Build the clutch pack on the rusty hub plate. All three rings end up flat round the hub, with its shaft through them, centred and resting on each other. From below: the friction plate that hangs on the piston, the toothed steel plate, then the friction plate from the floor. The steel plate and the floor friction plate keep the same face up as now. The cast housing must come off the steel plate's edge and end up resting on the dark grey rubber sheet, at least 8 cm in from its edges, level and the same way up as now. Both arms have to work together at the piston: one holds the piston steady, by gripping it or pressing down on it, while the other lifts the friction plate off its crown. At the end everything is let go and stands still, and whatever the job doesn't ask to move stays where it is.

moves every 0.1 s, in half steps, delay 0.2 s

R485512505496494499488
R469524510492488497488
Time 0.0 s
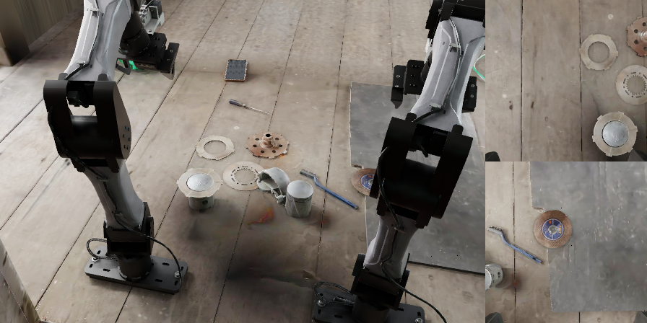C541 R587622434510589545597501477092 L453623463510589545598500479092

R448542520488480498493
R441548524489478496500
R446546526489480494500
R448546528489480494500
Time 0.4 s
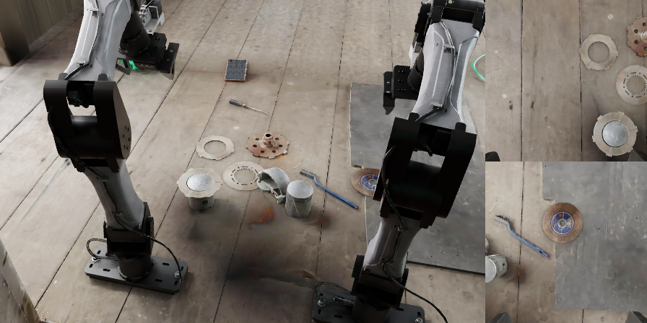C541 R580627435505591541599500487081 L453623463510589545598500479092

R448546533489482494500
R446552532489480494500
R444554533487480493500
R443554531487480493500
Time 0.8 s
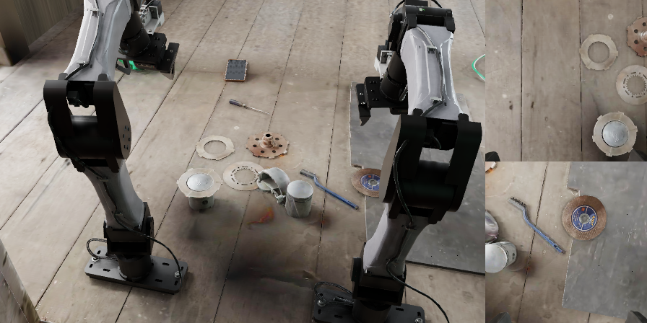C541 R569635438501594535600498502081 L453623463510589545598500479092

R442552532489480494500
R443554531487480493500
R443554531487480493500
R441556530487478493500
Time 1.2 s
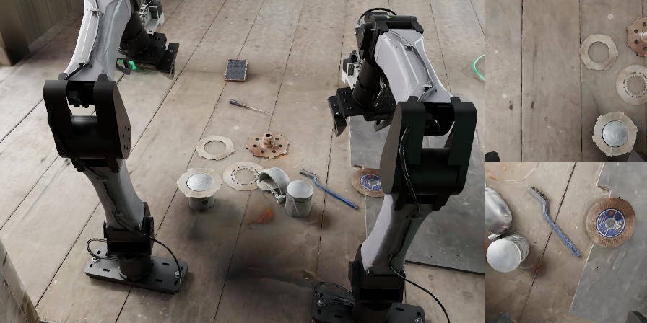C541 R559644442499596527598496517081 L453623463510589545598500479092

R439558527487478493500
R439558527487476493500
R439556527486476493500
R439556527486474493500
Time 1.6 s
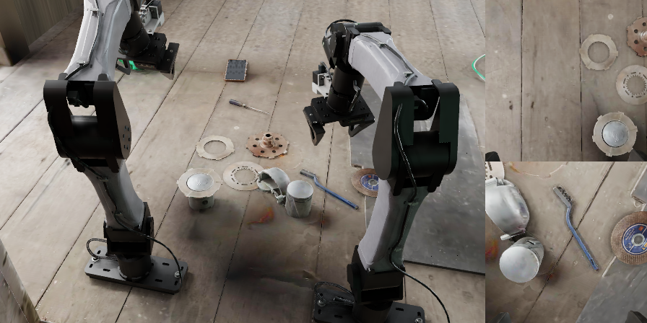C541 R548652446498598520595496531081 L453623463510589545598500479092

R436550530487472493500
R437542535491472495500
R439536534493472495500
R445532529493474495500
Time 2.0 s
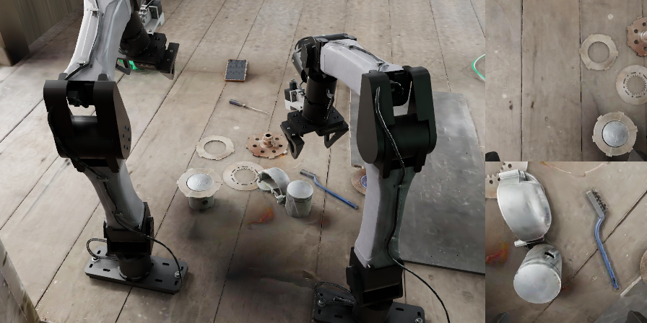C541 R538663449499600509590497543081 L453623463510589545598500479092

R453528524492478497500
R461522520492482497500
R469516515494484498500
R473512510494486498500
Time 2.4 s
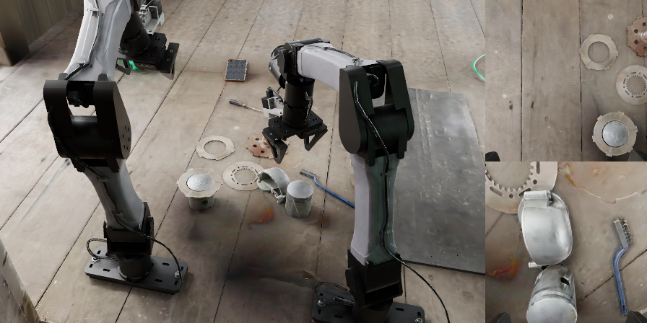C541 R529669453500600504584498554081 L453623463510589545598500479092

R476510507494486498500
R481510506494488498500
R482510504494490498500
R483512500492490497500
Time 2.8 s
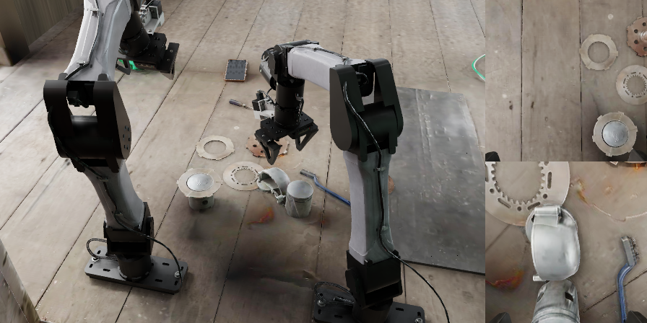C541 R525672456500600503581498558081 L453623463510589545598500479092

R482510502492490499500
R485508499492490499500
R491504495494492498500
R494502492494494498500
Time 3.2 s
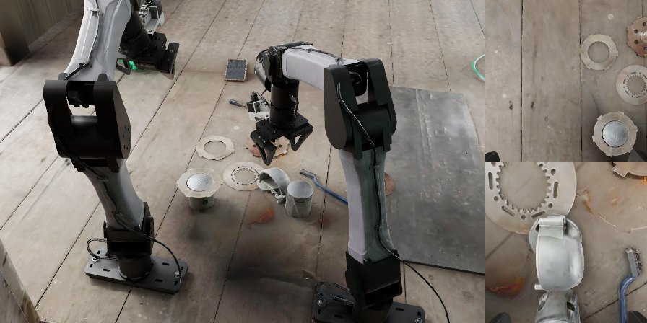C541 R523673457500600503580498560081 L453623463510589545598500479092

R494502492494494498500
R496500492494496498500
R496500492494496498500
R499500491494496498500
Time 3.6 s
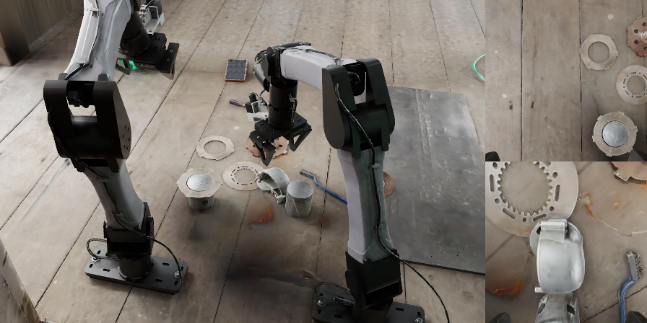C541 R523674458500600502579498561081 L453623463510589545598500479092

R501502490492498497500
R502502488494498498500
R503502492
R503500492
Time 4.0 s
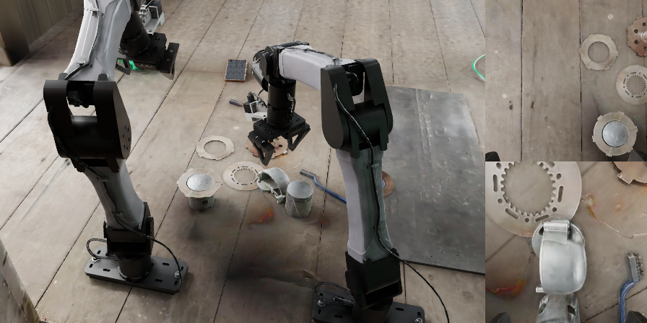C541 R522674458501600501578499563081 L453623463510589545598500479092

R502500494
hold
hold
hold
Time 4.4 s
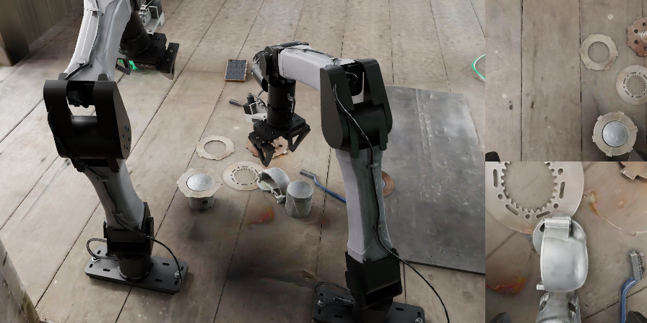C541 R522674457501600500578499563080 L453623463510589545598500479092

R502516494
R503532491
R503554491
R498556506505500504500
R491548518511500506500
R488540528514500507500
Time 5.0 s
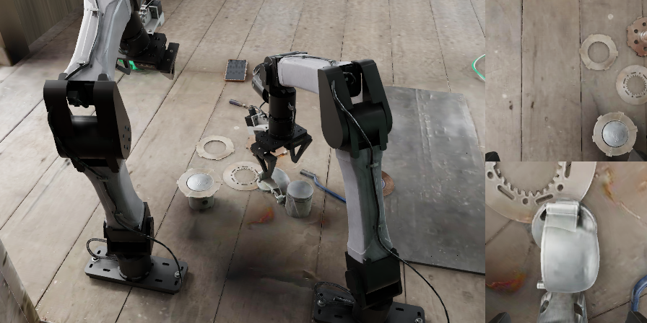C541 R524680452504600494578501563080 L453623463510589545598500479092

R488538528513502507500
R487536525511502506500
R487530525509502505500
R491532520507502505500
